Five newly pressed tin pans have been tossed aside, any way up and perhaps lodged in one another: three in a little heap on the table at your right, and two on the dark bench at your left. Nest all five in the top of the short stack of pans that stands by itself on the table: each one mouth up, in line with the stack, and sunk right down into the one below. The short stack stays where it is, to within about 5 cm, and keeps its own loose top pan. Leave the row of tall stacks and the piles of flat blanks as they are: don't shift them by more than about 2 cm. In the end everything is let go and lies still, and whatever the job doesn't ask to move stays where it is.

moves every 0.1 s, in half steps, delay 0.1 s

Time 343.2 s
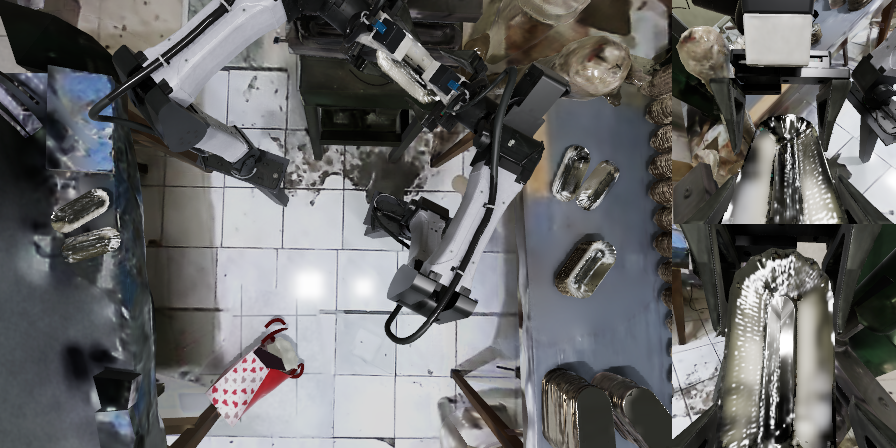C586 R545643328439536571556456570091 L535634329580548465443542429067

hold
hold
hold
R500500500501500499460
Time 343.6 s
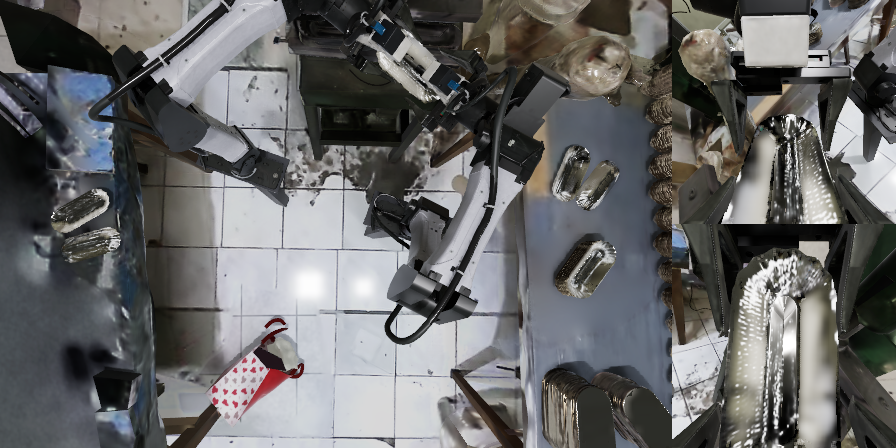C586 R545643328439536571556456570091 L536634329580548465443544431067

R500500500501500499460
R501500501501500499460
R501500501501502499460
R501498501501502499460
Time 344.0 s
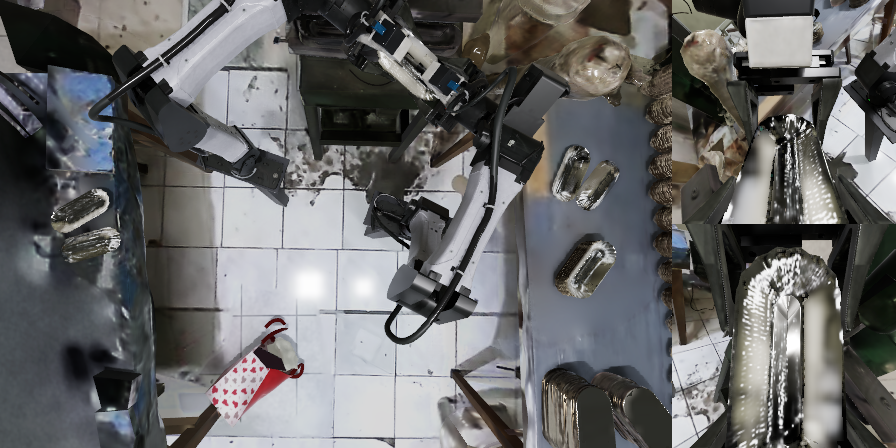C586 R545644328439536571556456570067 L536634330581548465444545431067

R501498501501502499460
hold
hold
L500502497499500501526
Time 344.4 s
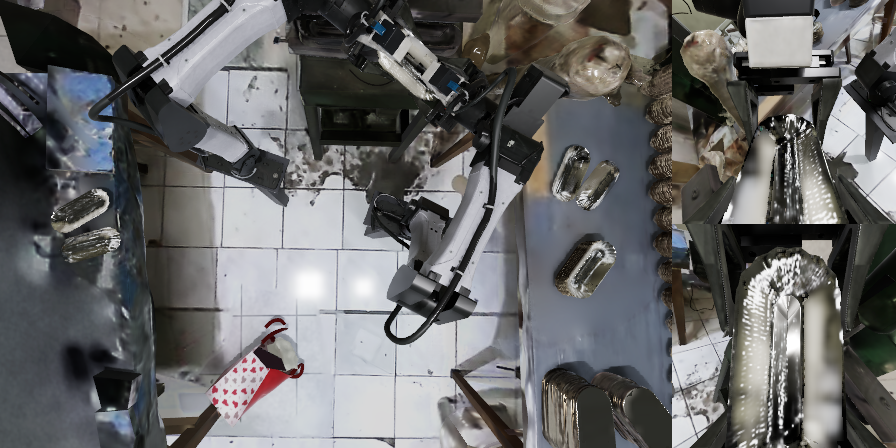C586 R545644328439535571556456570067 L536634330581548465444545431067

L499502499499500501526
L500502500499500501521
hold
hold
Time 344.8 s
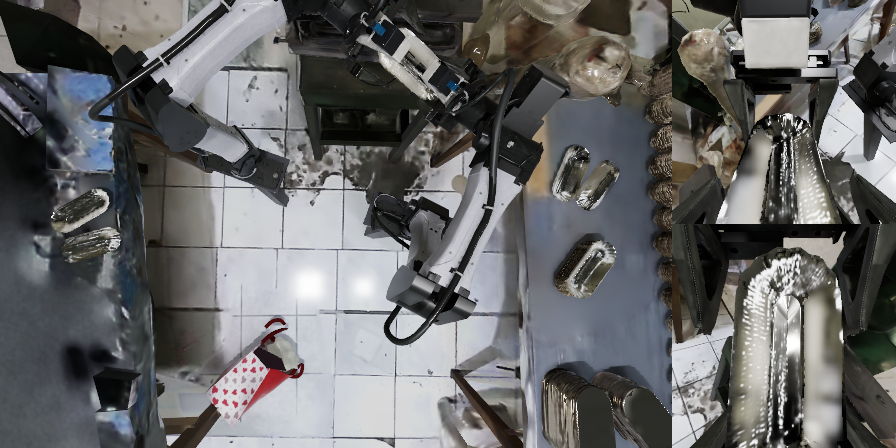C586 R545644328440536572556455569067 L535634329580548465443545431091

hold
R508502491 L490494505
R519504485 L479488511
R535508478497500497490 L463474521501498499500
R545504476502502491490 L452462533504496496500
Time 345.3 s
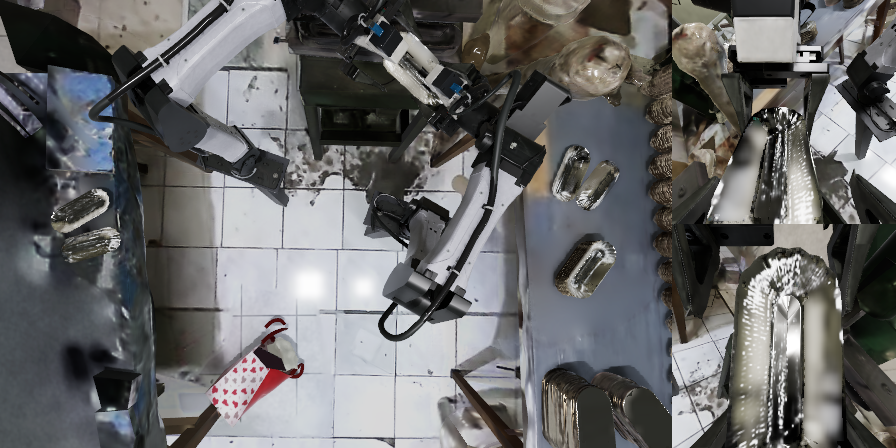C586 R550648324443541571562464570067 L531634330578551464442539428091

R557506481503506484490 L440464541504488496500
R560512481503508479490 L435470544503482497500
R560520478497510476490 L427480540500474503500
R562528475490512475490 L423480533500470503500
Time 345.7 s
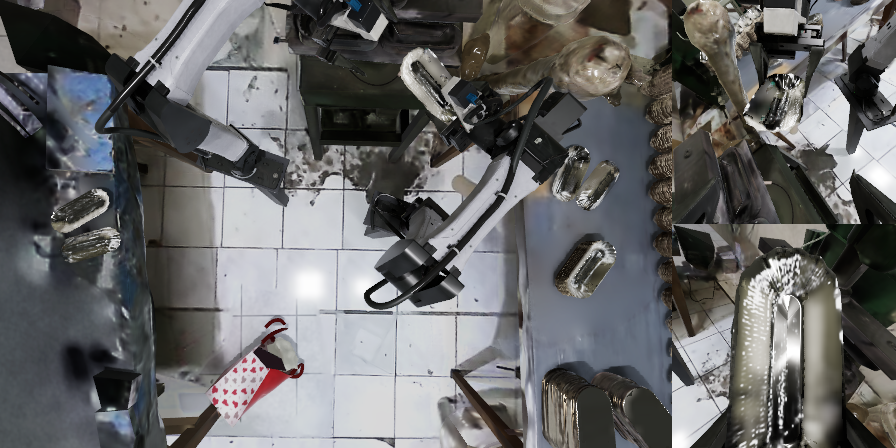C586 R558653320450547573566467567067 L521633336579553470449532421091

R562532469483514477490 L421486529499464504500
R563536465479516479490 L420498528496460507500
R564536458476516482490 L421514523491456513500
R562536454474518485490 L423528520485454516500
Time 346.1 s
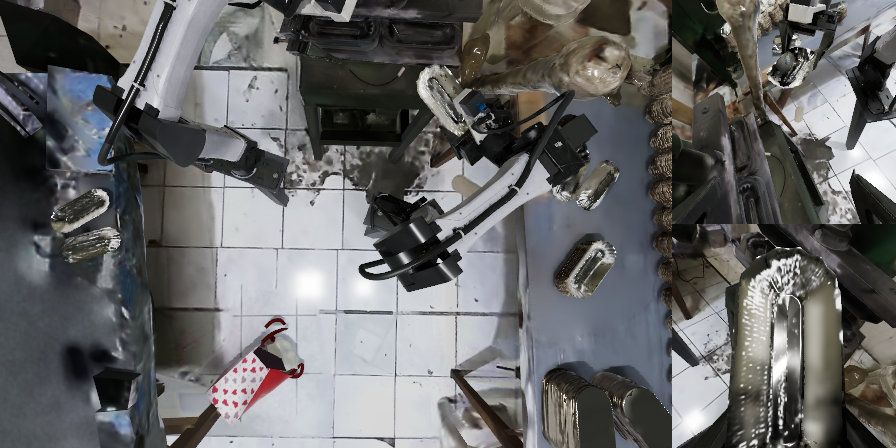C586 R567661314460559570573474563067 L508631340582555486465529411091

R563532449474518487490 L425536519483452517500
R563528447472518489490 L424538516480450517500
R566522446475518492490 L426538514480450517500
R567516445476520494490 L427540513481450515500
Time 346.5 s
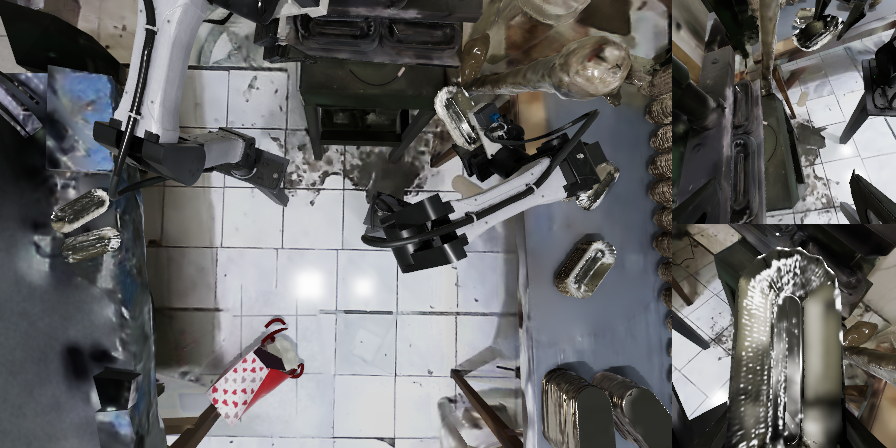C586 R578667304471571564583484554067 L494636342579562503490518402091

R570510445480522496490 L428542511481450515500
R572506446481522497490 L430544507481450515500
R573502447483522498490 L430544507482450514500
R575498449486524498490 L430546507481448513500
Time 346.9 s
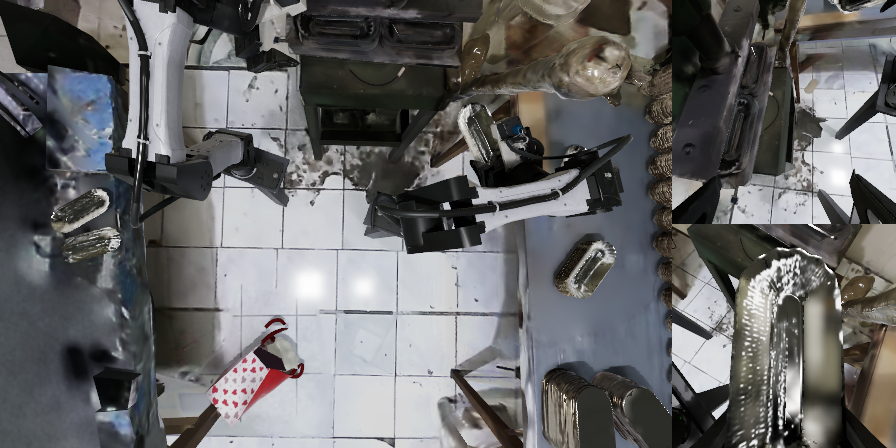C586 R589670297479577561590490543067 L485640343573567516512511401091

R573496447487524499490 L430546507481448513500
R572494446490526499490 L432546507481448513500
R572494446492526501490 L431546506482448514500
R572494446493526499490 L429548504482448514500
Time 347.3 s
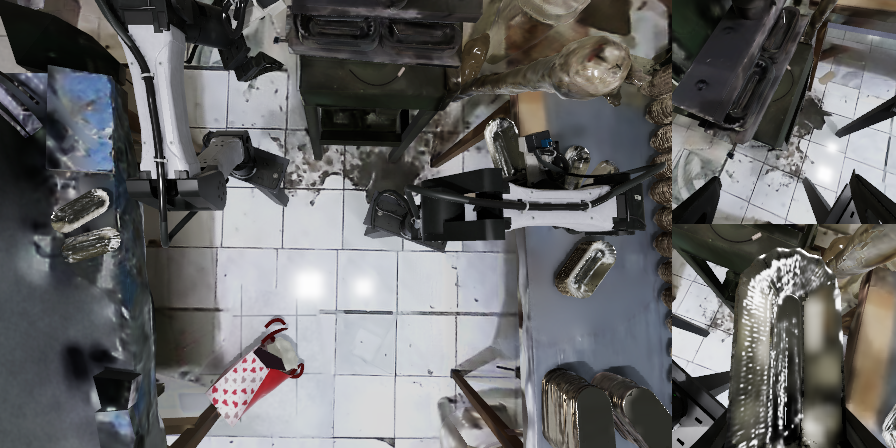C586 R600671288488580559596494528067 L474646344563572529537504407091

R572496446494526500490 L427548505484448512500
R572496443494528500490 L425548506484448512500
R571496440494528500490 L424546505484448512500
R571496438496528502490 L422548503484448512500
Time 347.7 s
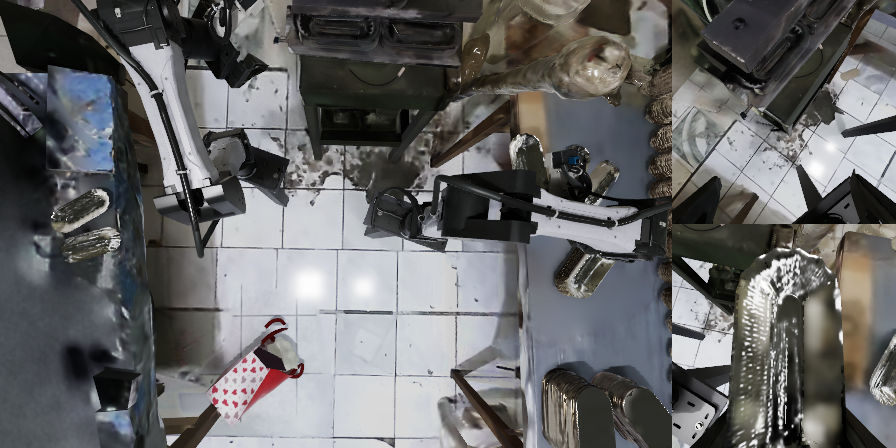C586 R611671279495581558599497513067 L463652345549578540561502421091

R568496435497528500490 L421546502485448514500
R567498434497530500490 L419544501488448513500
R567498434497530500490 L418544499490446515500
R567498434497528503490 L417544494490446515500
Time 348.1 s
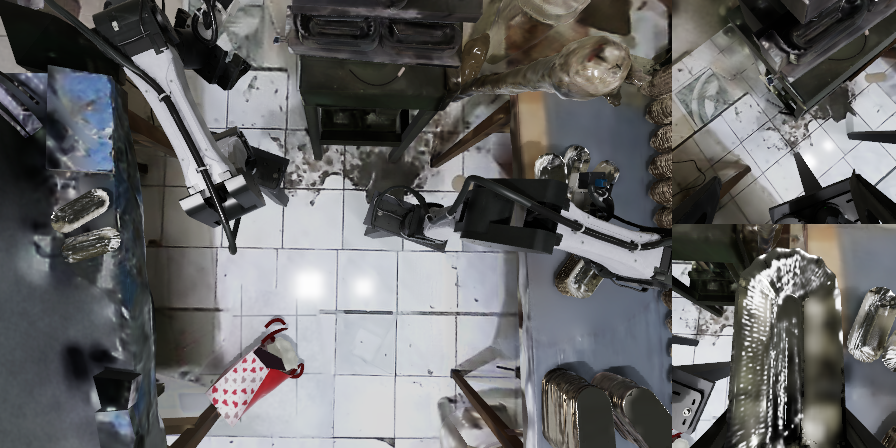C586 R622672267504582557600499494067 L450658345530583548582503443091

R564500434499528504490 L419542489490446515500
R560500438500528503490 L423540488489450512500
R545498455499520501490 L441532488492462509500
R542496462500518500490 L452528487493468507500
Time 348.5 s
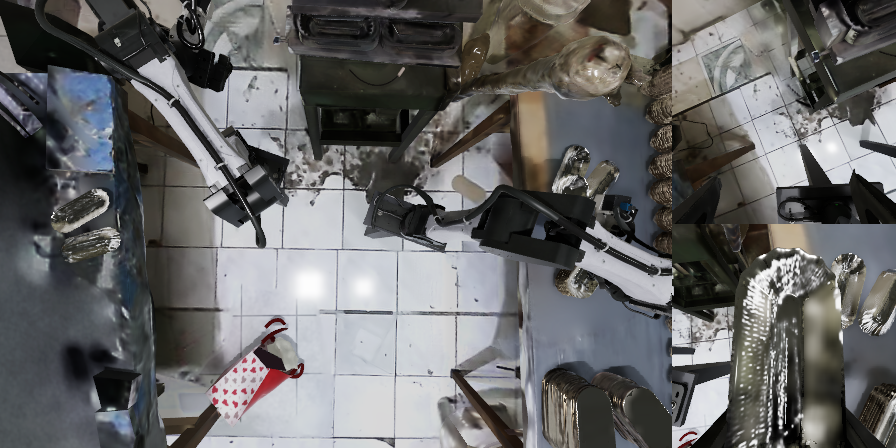C586 R629673259509583556598502482067 L440662345515585550592506462091

R539496465500516500490 L457524488493470507500
R539496465500516500490 L460524488493472507500
R530496476500512500490 L468520491495478506500
R527496479501510499490 L472518489496480504500
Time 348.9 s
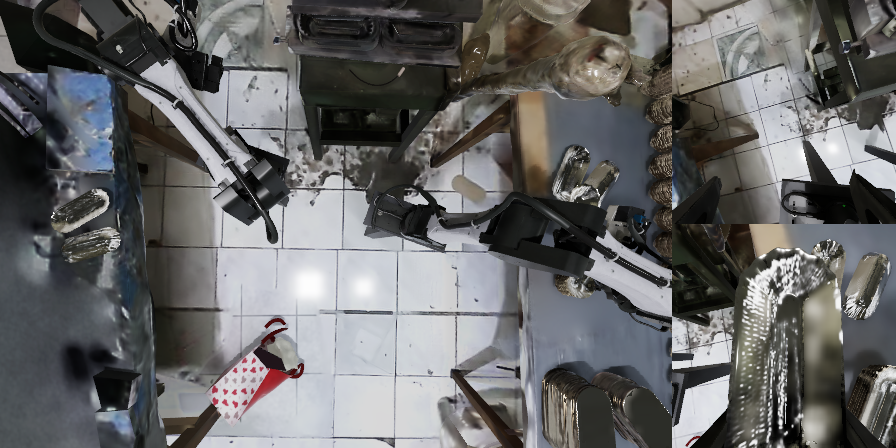C586 R634674255512583555597503474067 L435665344506586550596508474091

R524496479501508499490 L474516490496482504500
R526496477501508499490 L474516490496482504500
R524496479500508497490 L475516492496482504500
R522494482500506497490 L478516491497486503500
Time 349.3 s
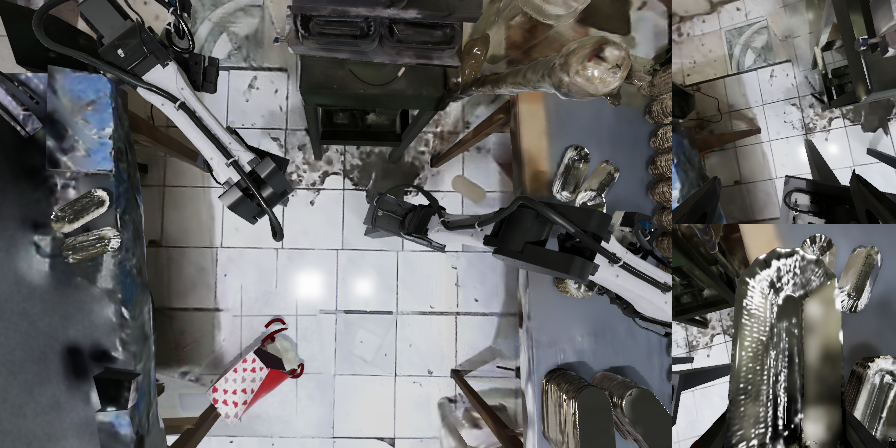C586 R636674253513583554596504471067 L433666343502587550597510480091

R522494482500506497490 L480516490497486503500
R524496481500506497490 L478514491497486503500
R519496485501506499490 L483512493499488504500
R516496488 L485512492497490503500
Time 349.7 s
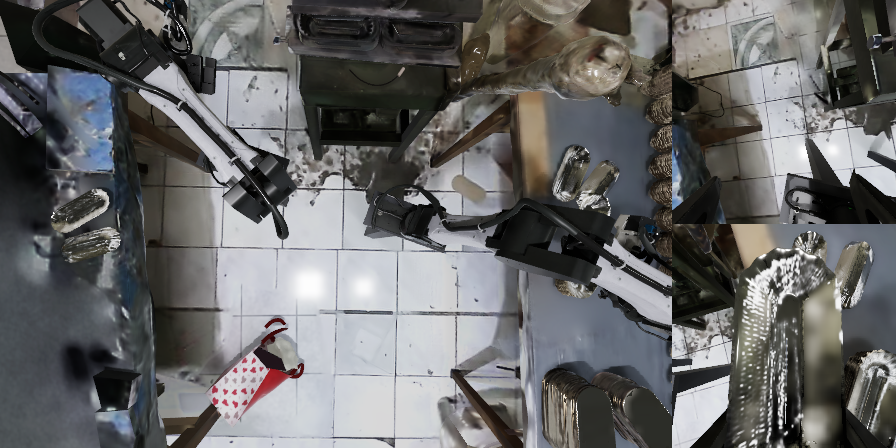C586 R637674252514583554595504469067 L431667343499587550598510483091

R514494491 L490510494497492503500
R512494492 L488510495497492503500
R512494492 L490510496499494501500
R512494492 L491510495499494501500
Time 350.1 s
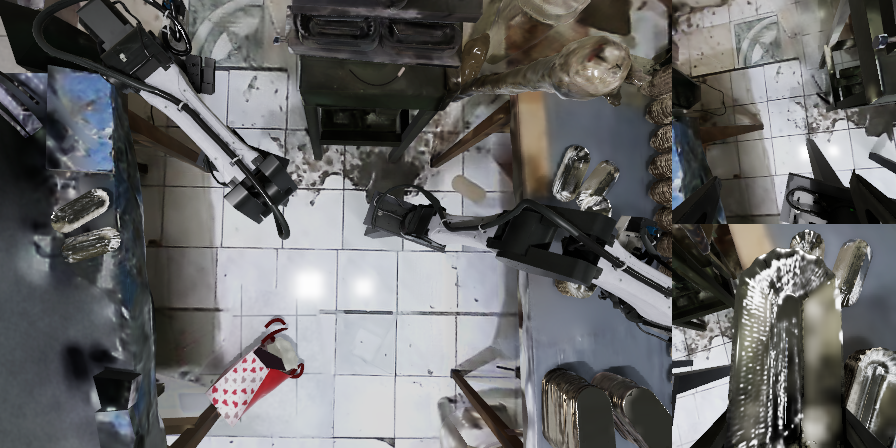C586 R638674251515583553595504468067 L430667342498587549598511485091

R508496494 L494506495
R505498497 L494504498
R503498500 L496502499
hold
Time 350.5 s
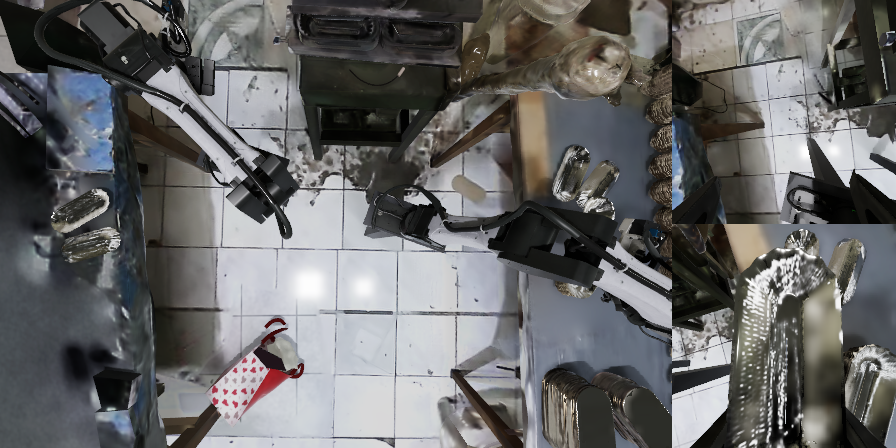C586 R639674250515583553594503467067 L430668342497587549599511487091

hold
hold
hold
hold
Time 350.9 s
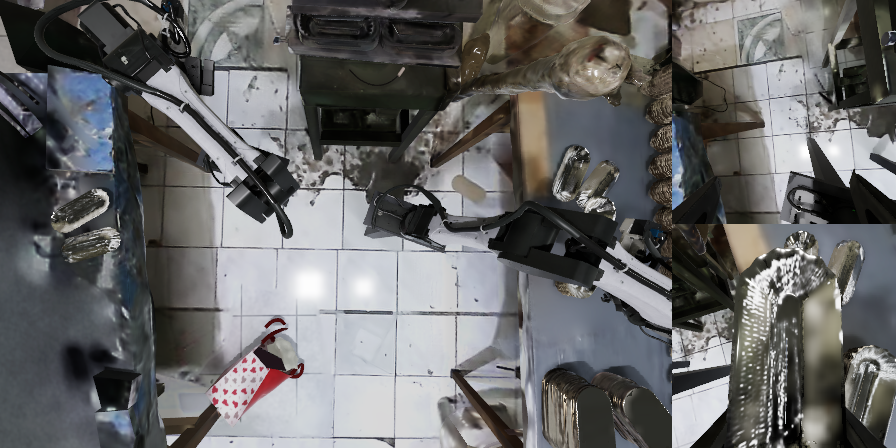C586 R639673250516583554594503467067 L430668342496587549599511487091

hold
R508502491499504501490 L491504498499494501500
R519506482496508502490 L481508494499486504500
R529512467495514503490 L465516488498474506500
R536516457493520507490 L455520482499464507500
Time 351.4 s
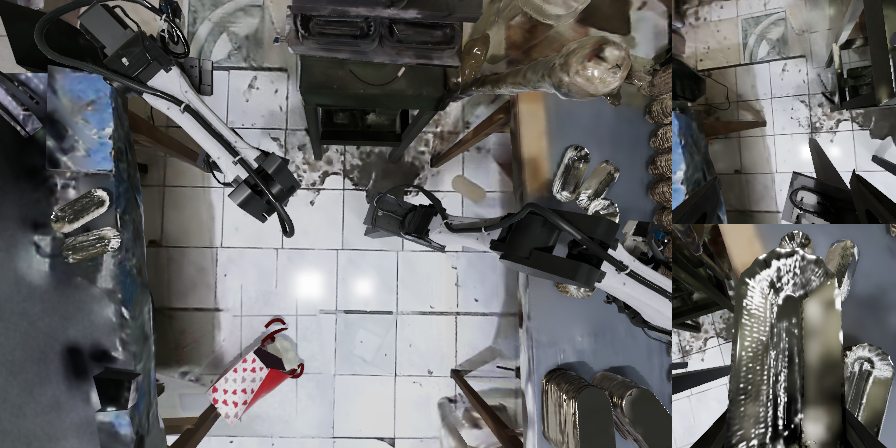C586 R643674247518583553593502464067 L426670341490587549599514496091

R542520446492526509490 L446526476499456507500
R547524440489530509490 L442528472499452510500
R546526439489532509490 L440528468499450510500
R544528438488532511490 L441528467499448510500
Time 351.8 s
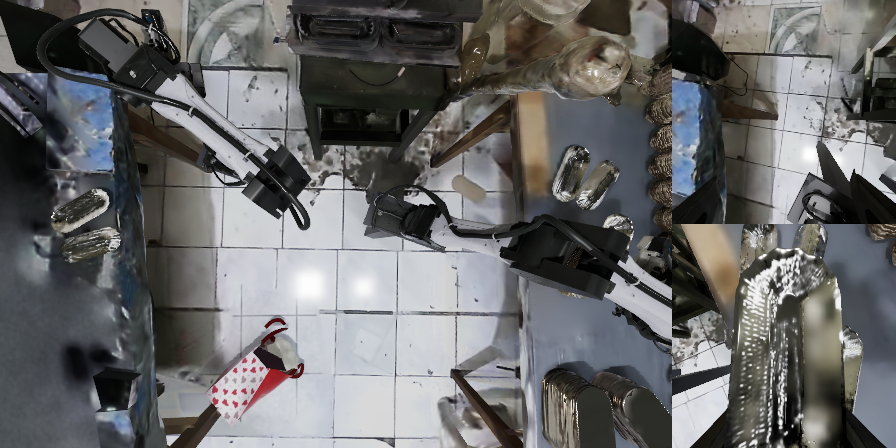C586 R651677239524585547588502453067 L417674338475585546597520517091

R539538441489530509490 L441530464501448508500
R534546447491528508490 L445528462501450508500
R516538464492522509490 L463520470500462506500
R504540480495514509490 L470516474500470506500
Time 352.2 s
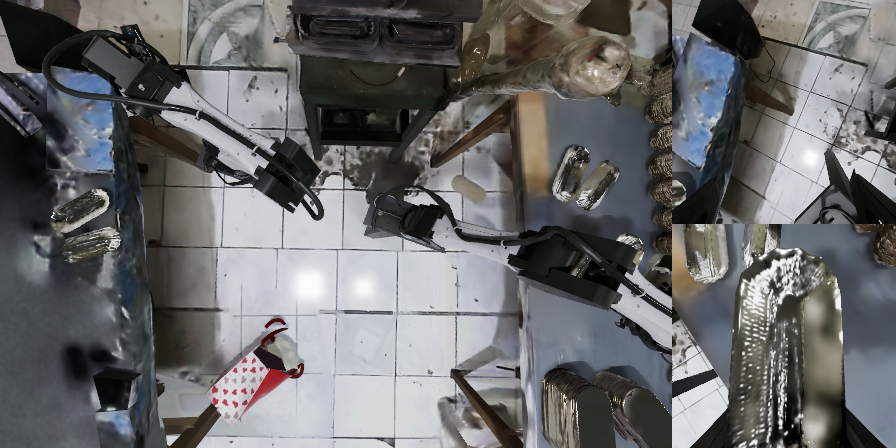C586 R658682231529587541581500441067 L408678334459583539588524541091

R498540490496508507490 L472514478500472506500
R490548496498506509490 L473514479500474506500
R482548503501504511490 L482510484500480503500
R480544501501504511490 L485506484500484503500
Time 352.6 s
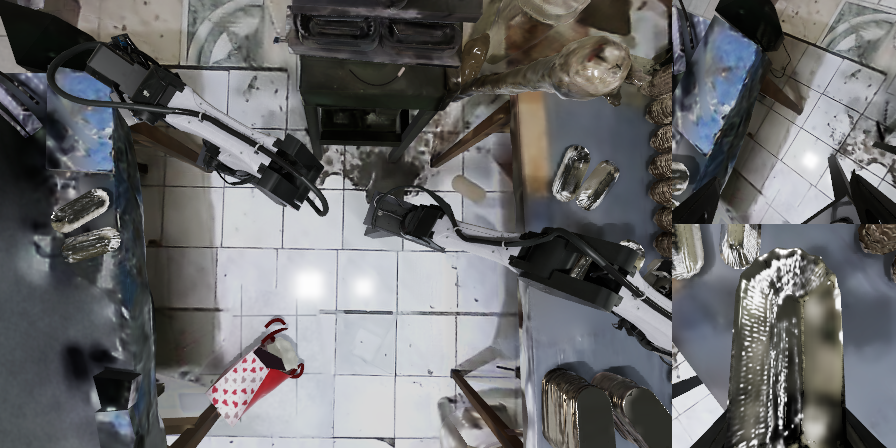C586 R660686230531587538579498439067 L404681331452581534581526552091

R483540501501502511490 L485506487500486503500
R482540503501502511490 L485506487500486503500
R482542503499502510490 L487506488500486503500
R482540503499502510490 L491504489500488503500
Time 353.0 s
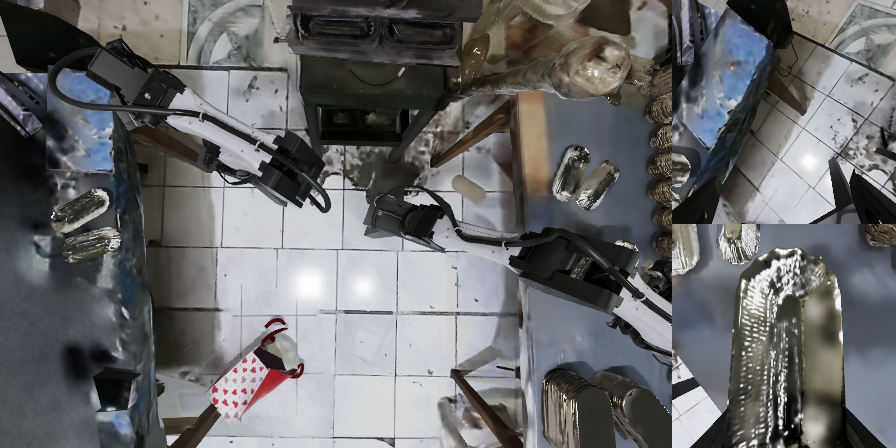C586 R660689230531587538579498439067 L402682330449580532578527556091

R482538503501502511490 L491504489500488503500
R483536504499502510490 L487504488500488503500
R483534504499502510490 L490504491499490501500
R480532504501502511490 L495502493499494501500
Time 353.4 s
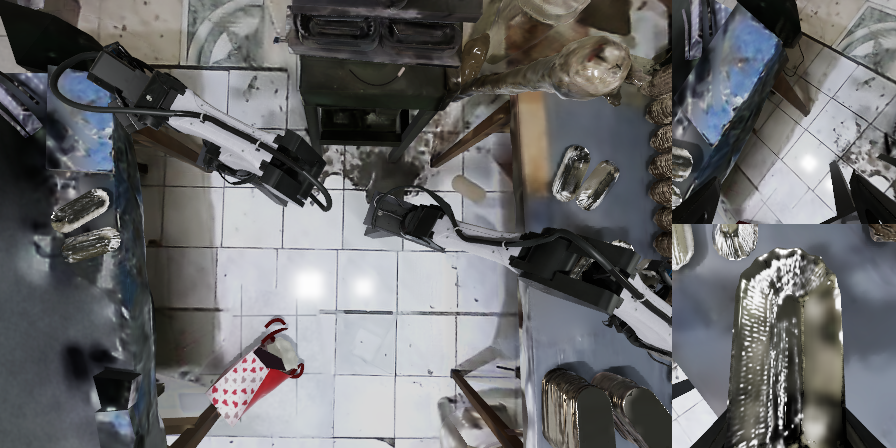C586 R660691230531587538579498439067 L400682329446579530575528561091

R482526503501502511490 L498502496
R483526504499502510490
R483526504499502510490
R483524504499502510490
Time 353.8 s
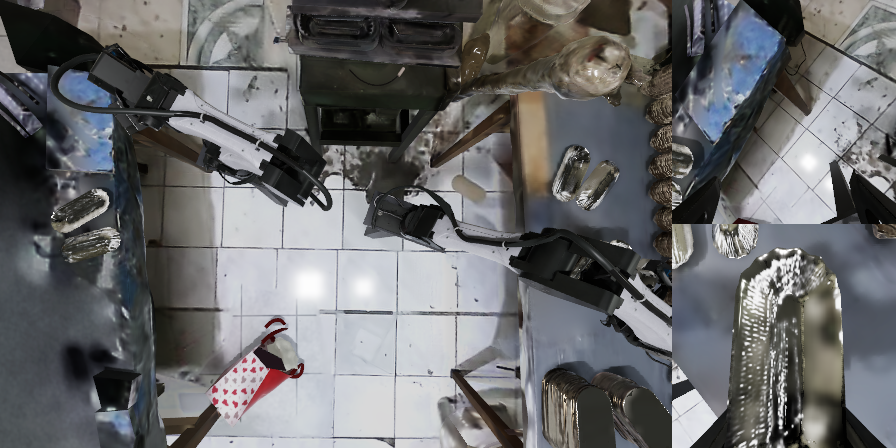C586 R659692230530587538579499439067 L400683328446579529574528561091

R487516502501502508490
R493510502
R496508502
R496506502
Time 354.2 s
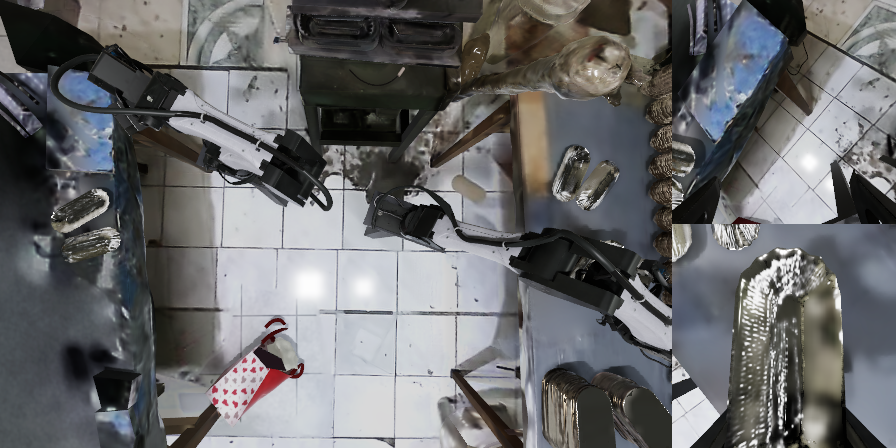C586 R658694230528588538578501438067 L400682328446579529573528562091

R497502503
R497500503
hold
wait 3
R501498501499498499520 L490504494501494501500
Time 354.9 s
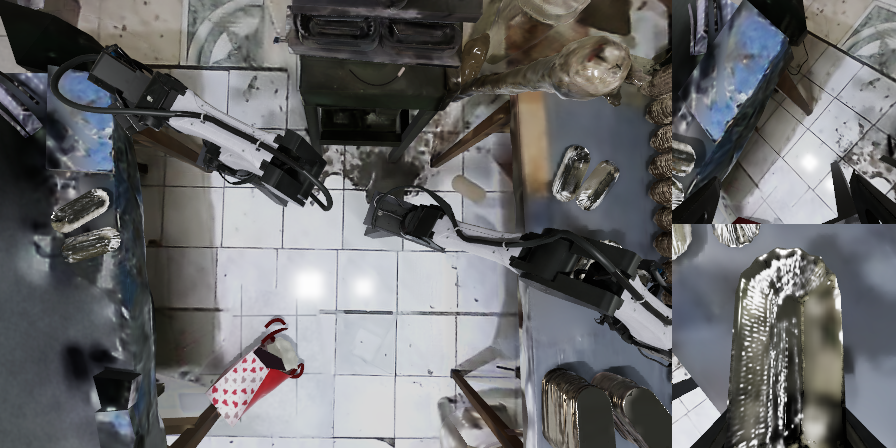C586 R658694230528588538578502438067 L400682328446579529573528562091

R500498500499498499520 L482510487502486504500
R500486500500498500523 L472520475503474505500
R500472500500500500507 L464526465502464507500
R505448497 L456528456503456508500
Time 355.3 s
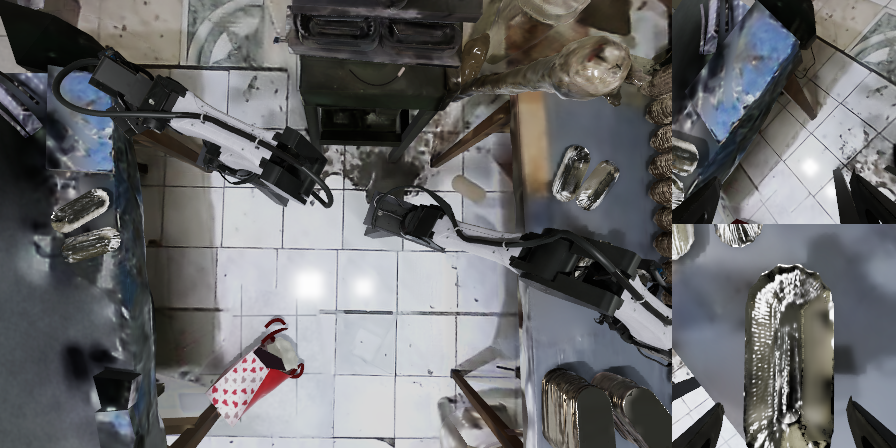C586 R656694231525588539578505438091 L396684326439575525566530569091

R516424490495500493500 L454530449503452508500
R521410500492498491500 L454534443505448507500
R521408513493494493500 L457536440505446507500
R518426537490492499500 L458532439506446508500
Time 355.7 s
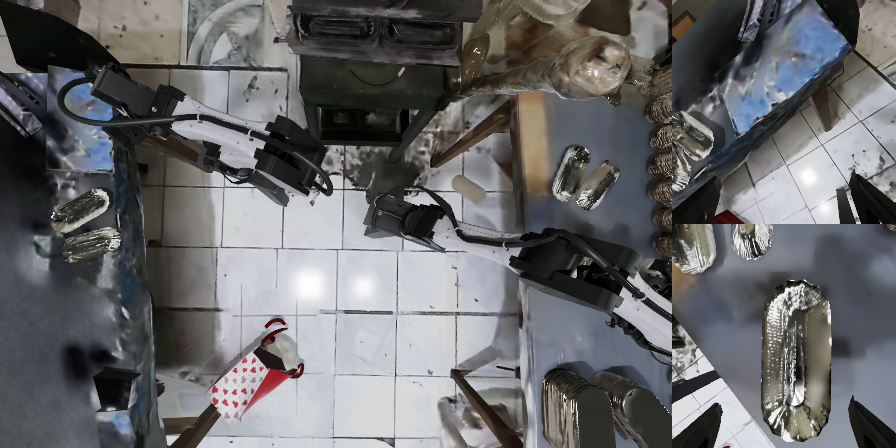C586 R655684231523589540578507438091 L387688320428569512544531584091

R524442561489488501500 L459530437506446508500
R520464577488488505500 L461526439508446509500
R517470577486488507500 L462526437508446509500
R514472574483490507500 L463522436509446511500
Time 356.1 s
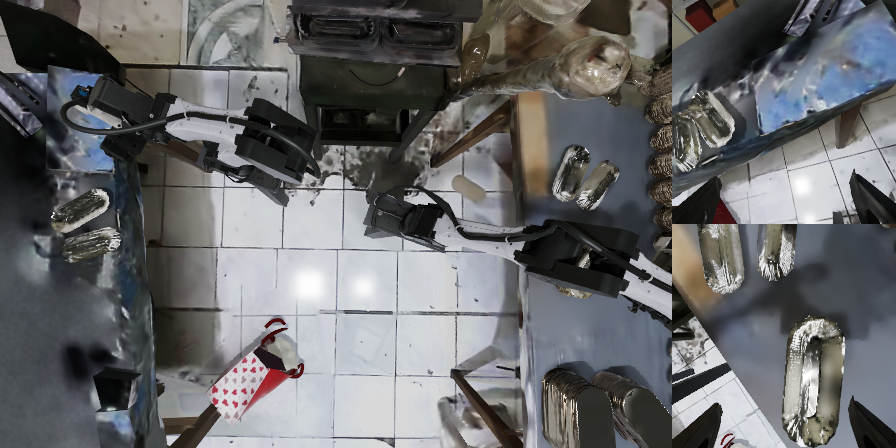C586 R657679244515591539583510445091 L379691312422562496518529594091

R514474574482492503500 L463520436509446511500
R516478576480492501500 L466520435511448512500
R515478577482492500500 L466520435512448513500
R516478576483492495500 L470522434512448513500
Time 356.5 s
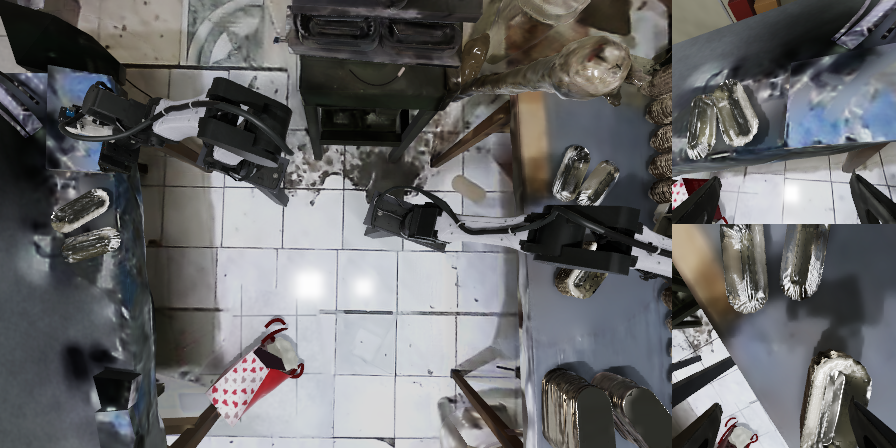C586 R658679258507594533586511451091 L371694304420556479491523597091

R517478574483492493500 L469520435512448516500
R516478576482492490500 L470522434512450516500
R519480578482490487500 L472522432514450518500
R515482577484490488500 L468518440513456519500
